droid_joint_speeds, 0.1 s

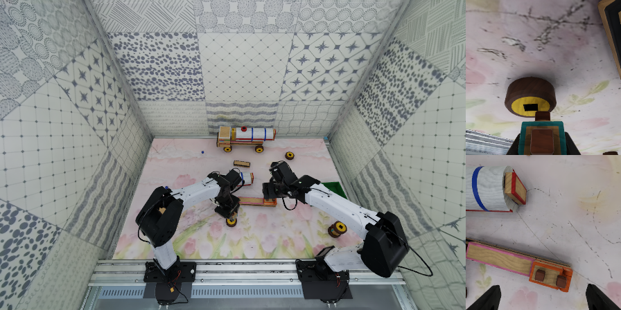R joints 34 81 60 -40 7 24, 298 -125 133, 45 17 -88, 17 -98 -10, 75. L joints -41 101 68 -53 17 -92, 210 54 60, -18 -28 -94, 77 -64 4, 31. Camera -112 59 894, 63 -1 -78, -1 -100 0

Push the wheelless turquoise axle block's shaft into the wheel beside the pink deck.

[0.00, 0.00, 0.00, 0.00, 0.00, 0.00, 0.13, -0.01, -0.02, -0.03, 0.04, -0.01, -0.01, 1.00]
